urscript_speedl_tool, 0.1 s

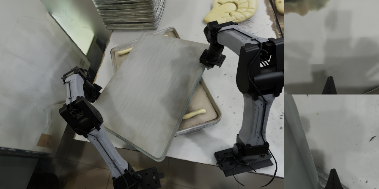R 201 667 481, -3 100 7, 82 7 -57, 0. L -430 693 382, 1 100 0, 57 0 82, 0. Camera 732, -21 86 47, 97 24 0

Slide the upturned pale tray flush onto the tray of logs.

speedl(in_tool([0.030, -0.017, 0.004, -0.02, -0.03, -0.11]), a=5) # right
rq_move(255) # right
speedl(in_tool([-0.020, -0.011, -0.002, 0.03, -0.09, -0.08]), a=5) # left
rq_move(255) # left
